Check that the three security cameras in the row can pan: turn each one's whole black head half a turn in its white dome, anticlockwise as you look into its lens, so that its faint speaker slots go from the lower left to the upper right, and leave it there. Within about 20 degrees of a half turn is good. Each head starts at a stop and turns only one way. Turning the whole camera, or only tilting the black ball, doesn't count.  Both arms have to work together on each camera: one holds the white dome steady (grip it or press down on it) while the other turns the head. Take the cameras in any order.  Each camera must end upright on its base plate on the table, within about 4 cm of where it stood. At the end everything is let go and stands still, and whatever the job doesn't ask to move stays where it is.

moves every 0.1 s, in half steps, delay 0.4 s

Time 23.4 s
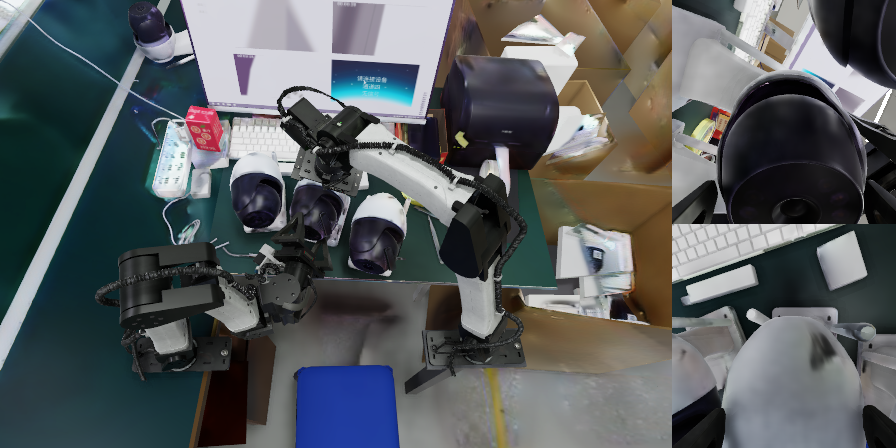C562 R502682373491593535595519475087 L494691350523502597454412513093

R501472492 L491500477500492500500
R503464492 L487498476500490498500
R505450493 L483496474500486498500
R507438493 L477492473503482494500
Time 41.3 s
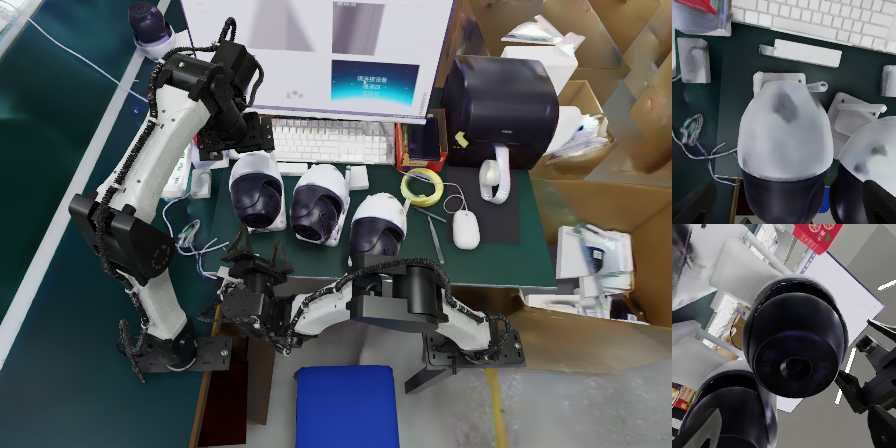C562 R468689344496502600443418500093 L460667379504597525599492513094

hold
hold
hold
hold
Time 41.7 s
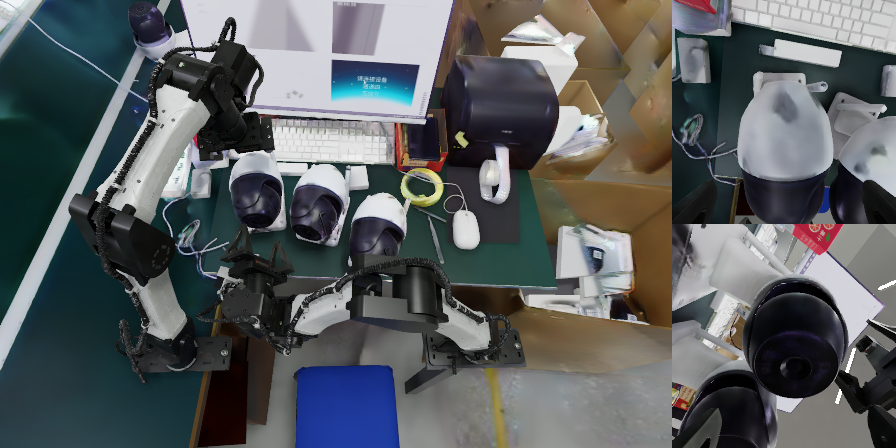C562 R468689344496502600443418500093 L460667379504597525599492513094

hold
hold
hold
hold
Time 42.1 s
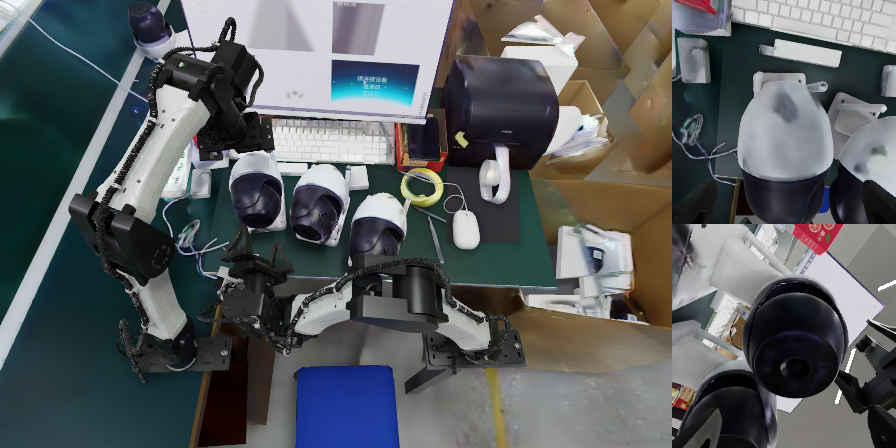C562 R468689344496502600443418500093 L460667379504597525599492513094

done
